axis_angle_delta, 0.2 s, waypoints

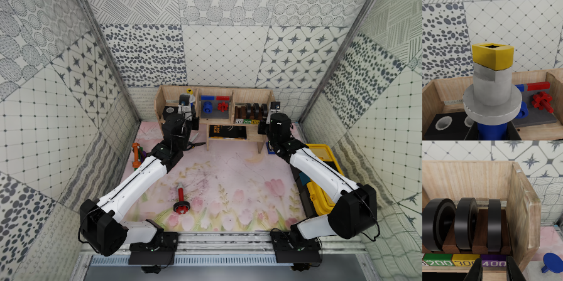R 457 -197 317, 95 -5 -31, -5 -100 1, 25. L 415 151 420, 99 -12 0, -12 -99 -7, 24. Camera -122 72 881, 62 -1 -78, 0 -100 1

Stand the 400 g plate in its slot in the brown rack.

right position: 0.1 0.0 0.6; rotation: 0.45 -0.73 0.51 1.3; gripper: 2.4
left position: 1.7 1.8 -0.3; rotation: -0.76 -0.06 0.65 5.0; gripper: 0.0
